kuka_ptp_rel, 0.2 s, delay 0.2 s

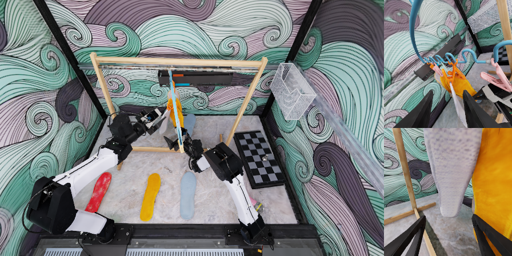R joints 33 135 66 79 -14 3, 459 58 157, 65 74 18, 75 -66 0, 80. L joints -20 83 59 24 17 37, 421 89 344, 78 -62 -1, -50 -63 -59, 52. Camera -126 -64 877, 65 1 -76, 1 -100 -1

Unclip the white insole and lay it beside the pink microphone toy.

R: PTP_REL {A1 0.25, A2 0.35, A3 1.13, A4 -0.55, A5 0.56, A6 -0.18}
R: GRIP(80.2)
L: PTP_REL {A1 -0.04, A2 0.58, A3 0.68, A4 -0.11, A5 -0.06, A6 0.00}
L: GRIP(53.1)
